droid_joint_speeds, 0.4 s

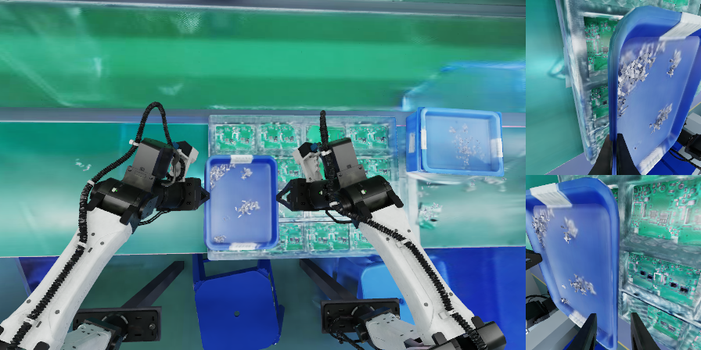R joints 19 102 76 -53 -35 23, 310 -102 126, -4 59 -81, -2 -81 -59, 30. L joints -22 104 74 -47 32 -26, 317 87 109, -1 -57 -82, 1 -82 57, 4. Camera 295 -2 816, 10 -7 -99, -1 -100 7

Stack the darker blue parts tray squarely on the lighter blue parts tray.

[0.04, 0.02, -0.07, 0.11, 0.01, 0.06, 0.67, 0.00, 0.00, 0.00, 0.00, 0.00, 0.00, 1.00]
